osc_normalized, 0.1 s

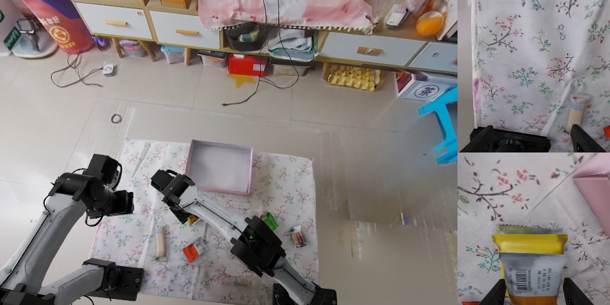R 235 84 45, 0 -2 -100, 75 -66 1, 58. L 198 297 124, -1 0 -100, 23 -97 0, 75. Camera 70 -48 920, 41 3 -91, 10 -99 2

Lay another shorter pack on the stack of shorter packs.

[0.000, -0.053, 0.052, 0.008, -0.005, -0.033, -0.24, 0.000, 0.000, 0.000, 0.000, 0.000, 0.000, -0.61]
